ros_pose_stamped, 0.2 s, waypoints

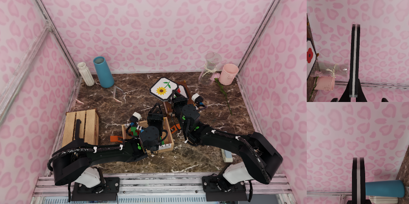R 369 -74 261, 98 21 -2, -1 -1 -100, 12. L 279 8 267, 99 -15 0, 1 5 100, 43. Camera -136 20 940, 55 1 -83, -1 -100 -2
right_pose: {position: {x: 0.3685, y: -0.0737, z: 0.2609}, orientation: {x: -0.558, y: 0.444, z: -0.442, w: 0.544}}
right_gripper: {position: 0.0120}
left_pose: {position: {x: 0.2793, y: 0.0085, z: 0.2673}, orientation: {x: 0.524, y: 0.474, z: 0.447, w: 0.549}}
left_gripper: {position: 0.0432}

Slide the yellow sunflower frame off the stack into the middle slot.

right_gripper: {position: 0.0000}
left_pose: {position: {x: 0.2821, y: 0.0072, z: 0.2585}, orientation: {x: 0.533, y: 0.471, z: 0.450, w: 0.540}}
left_gripper: {position: 0.0440}
